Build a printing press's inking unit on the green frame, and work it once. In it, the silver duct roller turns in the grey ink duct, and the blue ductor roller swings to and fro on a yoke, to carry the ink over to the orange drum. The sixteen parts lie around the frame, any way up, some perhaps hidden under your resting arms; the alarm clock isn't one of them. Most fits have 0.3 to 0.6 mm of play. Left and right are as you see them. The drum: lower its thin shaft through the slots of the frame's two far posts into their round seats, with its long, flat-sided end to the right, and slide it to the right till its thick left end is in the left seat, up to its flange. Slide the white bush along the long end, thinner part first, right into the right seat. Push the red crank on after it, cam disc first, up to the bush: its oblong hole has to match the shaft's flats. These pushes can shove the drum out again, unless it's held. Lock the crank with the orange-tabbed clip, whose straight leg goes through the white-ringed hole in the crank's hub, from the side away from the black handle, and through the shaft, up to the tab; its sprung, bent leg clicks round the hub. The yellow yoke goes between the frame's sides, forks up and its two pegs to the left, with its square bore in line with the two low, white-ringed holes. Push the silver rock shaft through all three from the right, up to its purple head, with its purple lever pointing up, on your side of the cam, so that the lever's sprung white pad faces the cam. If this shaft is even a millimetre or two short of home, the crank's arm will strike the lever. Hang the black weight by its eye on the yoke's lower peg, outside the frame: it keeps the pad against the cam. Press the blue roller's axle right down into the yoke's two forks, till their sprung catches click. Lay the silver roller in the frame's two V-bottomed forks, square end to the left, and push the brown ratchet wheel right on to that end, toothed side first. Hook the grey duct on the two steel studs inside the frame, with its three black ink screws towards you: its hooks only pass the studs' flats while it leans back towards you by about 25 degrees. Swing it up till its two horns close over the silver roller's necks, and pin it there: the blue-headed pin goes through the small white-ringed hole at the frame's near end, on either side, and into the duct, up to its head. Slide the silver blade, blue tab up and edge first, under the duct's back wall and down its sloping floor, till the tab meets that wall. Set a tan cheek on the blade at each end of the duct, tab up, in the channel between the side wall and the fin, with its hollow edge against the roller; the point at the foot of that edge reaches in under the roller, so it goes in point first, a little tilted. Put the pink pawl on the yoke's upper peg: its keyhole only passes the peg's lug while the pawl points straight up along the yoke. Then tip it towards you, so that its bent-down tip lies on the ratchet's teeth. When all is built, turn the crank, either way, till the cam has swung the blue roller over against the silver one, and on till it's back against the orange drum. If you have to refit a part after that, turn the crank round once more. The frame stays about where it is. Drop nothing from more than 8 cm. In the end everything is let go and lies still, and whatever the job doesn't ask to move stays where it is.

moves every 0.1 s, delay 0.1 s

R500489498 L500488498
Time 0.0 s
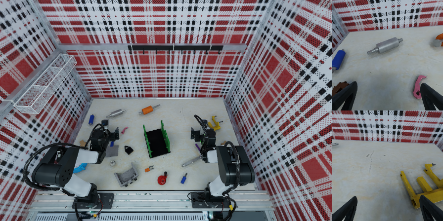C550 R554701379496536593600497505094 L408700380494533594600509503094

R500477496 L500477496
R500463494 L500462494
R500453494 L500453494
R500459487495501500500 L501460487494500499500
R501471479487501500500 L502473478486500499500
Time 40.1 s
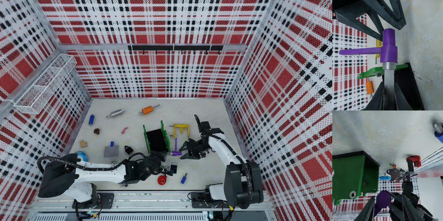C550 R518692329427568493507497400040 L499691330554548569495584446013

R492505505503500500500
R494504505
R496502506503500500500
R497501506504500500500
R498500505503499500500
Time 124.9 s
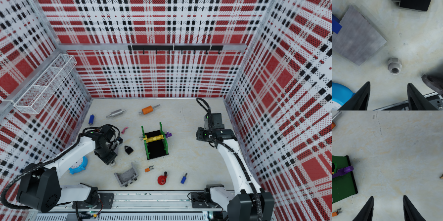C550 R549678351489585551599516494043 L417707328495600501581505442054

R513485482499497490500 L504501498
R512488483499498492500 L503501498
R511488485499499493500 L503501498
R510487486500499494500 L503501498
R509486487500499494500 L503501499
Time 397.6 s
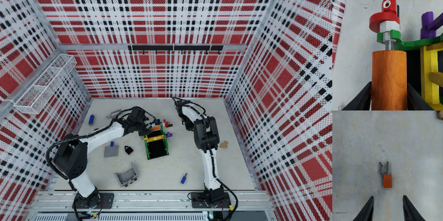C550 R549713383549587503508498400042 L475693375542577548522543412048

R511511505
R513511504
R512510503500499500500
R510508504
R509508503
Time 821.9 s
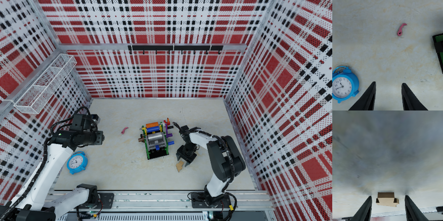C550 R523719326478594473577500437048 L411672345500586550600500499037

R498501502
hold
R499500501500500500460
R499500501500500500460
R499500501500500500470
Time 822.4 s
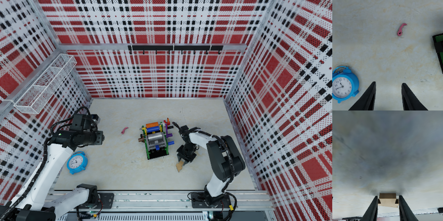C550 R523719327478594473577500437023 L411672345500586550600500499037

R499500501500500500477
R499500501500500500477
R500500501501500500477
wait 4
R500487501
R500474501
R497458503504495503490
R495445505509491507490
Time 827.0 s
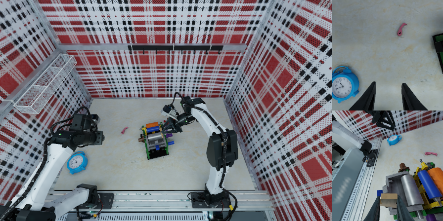C550 R493664349414542472486534593023 L411672345500586550600500499037

R498493500507493511490
R499493500505496509490
R500494500503498508490
R500496501501500507490
R501499501499500506490
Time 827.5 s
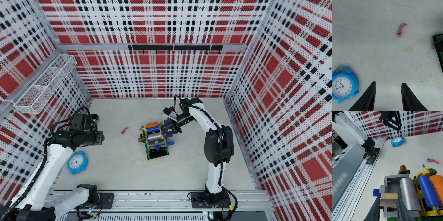C550 R492665349413539469478526594023 L411672345500586550600500499037

R501499501498501505490
R500497502499501505490
R500496501498501505490
R500495502499501505490
R500494502499501505490
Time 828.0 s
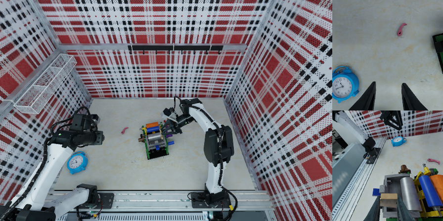C550 R492667349413538468477526594023 L411672345500586550600500499037

R500494502499501505490
R499494501498501505490
R499494502498501505490
R500495502498501505490
R500495502498501504490
R500495502498501504490
R500494501498501504490
R500494502498501504490
R500494502498501504490
R500494502498501504490
R500494502499501504490
R500493502499501504490
R500493501499501504490
R500494501499501504490
R500494501499501504490
R500494501499501503490
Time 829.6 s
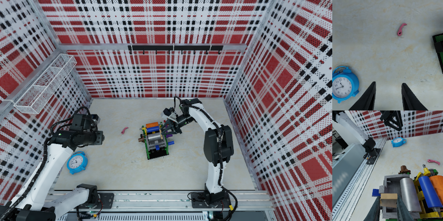C550 R492667349413537468477526594023 L411672345500586550600500499037

R500494501499501503490
R500495501499501503490
R500495501499501503490
R500495501499501503490
R501498501499501503490
R501501501498501503490
R501504501498501503490
R501505502499501503490
R501506503
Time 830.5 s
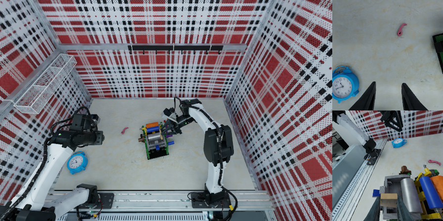C550 R492667348413536467477527593023 L411672345500586550600500499037

R501507504
R502508504499501502490
R502507504
R502507503
R502508503
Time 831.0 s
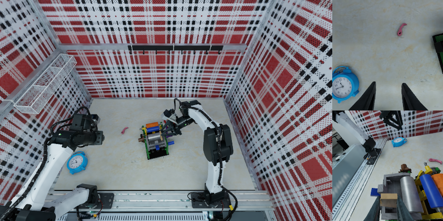C550 R492670349413536467476528593023 L411672345500586550600500499037

R502508503
R502506504
R503506504
R504506504
R505505504
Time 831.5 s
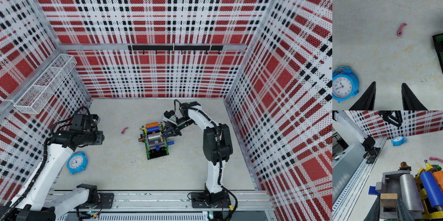C550 R493673349413536467476528593023 L411672345500586550600500499037

R506504504
R507503504
R507502503
R507502502
R506502501
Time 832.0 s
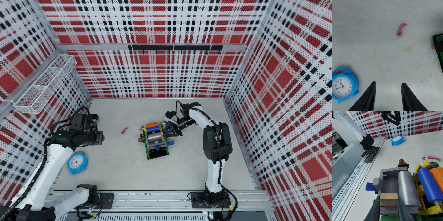C550 R494674350412535468476526594023 L411672345500586550600500499037

R505504501
R504505501500501500490
R503507501
R502508502
R502507503502501500490
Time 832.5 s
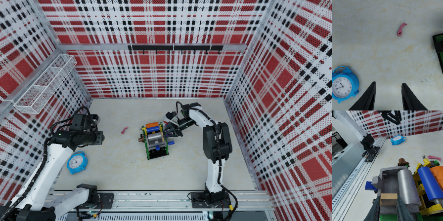C550 R494676350412535468476526593023 L411672345500586550600500499037

R502507503
R502508502502501500490
R501507502502500499490
R501505501
R502505501
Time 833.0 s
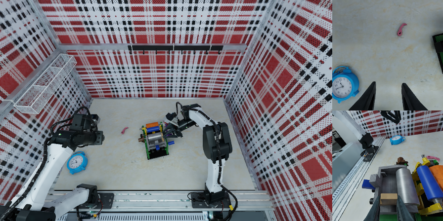C550 R494677350412534468476524594023 L411672345500586550600500499037

R502505501
R502505501
R502505501
R502505501
R502505501
R502505501
R502505501
R502505501
R502506501503500499490
R501507500504500499490
R501508500505500498490
R501510500507499497490
R502510500508500497490
R502511499510500497490
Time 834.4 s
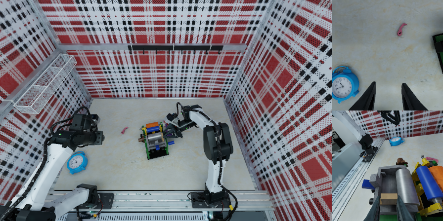C550 R494678350410533470476521595023 L411672345500586550600500499037

R503511499511500498490
R503512499510499497490
R503512499510499497490
R503512499510500497490
R503513498511500497490
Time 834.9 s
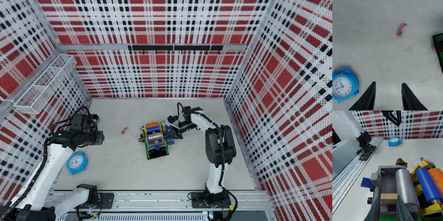C550 R495678349409533474476510597023 L411672345500586550600500499037

R503513498511500497490
R503513498510500497490
R503513498510500497490
R502513499507500496490
R502512500504500495490
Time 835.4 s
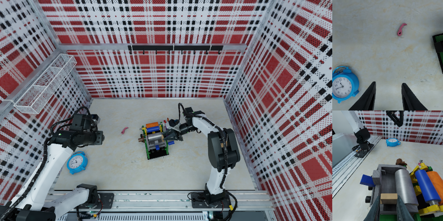C550 R495679348408533478476498597023 L411672345500586550600500499037

R502512500502500494490
R502512500502500494490
R502512500502500494490
R502512500502500494490
R502512500502500494490
R502512499502500494490
R501506500501500497490
R500500500500500500490
R500500500500500500524
R500500501501500500524
R500500501501500500521
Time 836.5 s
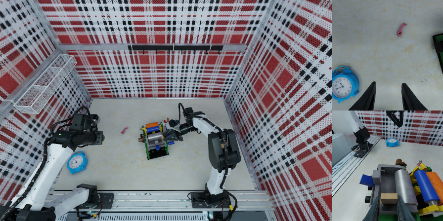C550 R495679348408533479476497597045 L411672345500586550600500499037

hold
hold
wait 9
R511497503
R521494505
R525491507
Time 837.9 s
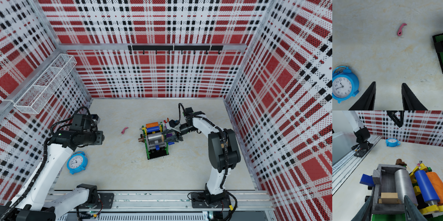C550 R496679349408533478476497597045 L411672345500586550600500499037

R525490505
R524492500498502499500
R525495498497506498500
R528499498494513497500
R530502498493518496500
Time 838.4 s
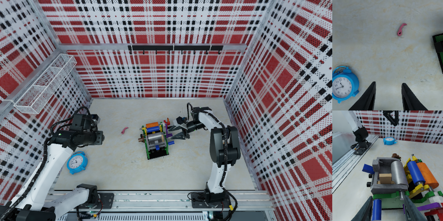C550 R507679352407533484483500599045 L411672345500586550600500499037

R529500499494521495500
R528498505495523495500
R529500508495524495500
R530503510493525495500
R530504510493526494500
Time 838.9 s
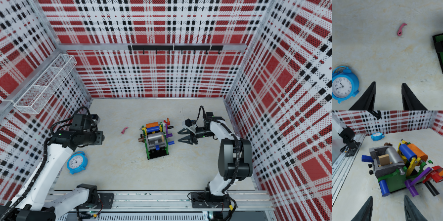C550 R519681350408539506512511599046 L411672345500586550600500499037

R530504510493526494500
R530503510494526494500
R531503511494526494500
R532504511494526495500
R533504511494526495500
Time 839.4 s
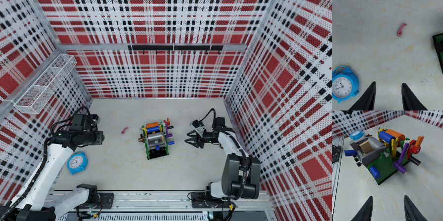C550 R530684350417548529543521588046 L411672345500586550600500499037

R533504510494527494500
R533503510494527494500
R533503509494527494500
R535503509494527494500
R536504509494527494500
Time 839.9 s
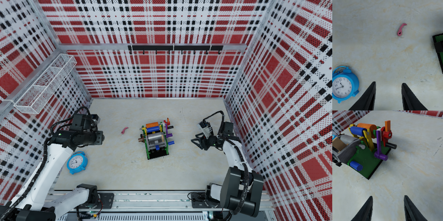C550 R542687351433557547569526567046 L411672345500586550600500499037

R536504509495527493500
R536504509495527493500
R537504508495527493500
R538503509496528493500
R539503508496528493500
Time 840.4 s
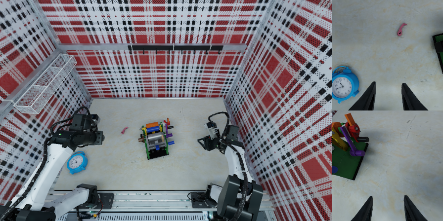C550 R553691351454568557588527539046 L411672345500586550600500499037

R539502508496528493500
R540501509496528492500
R541501509496528492500
R541500508497529492500
R542499509497529492500
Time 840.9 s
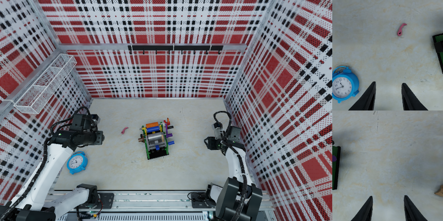C550 R565696351477578558597523508046 L411672345500586550600500499037

R543499509497529491500
R544499510497529491500
R545497511497530491500
R545494512499530490500
R546491513500530490500
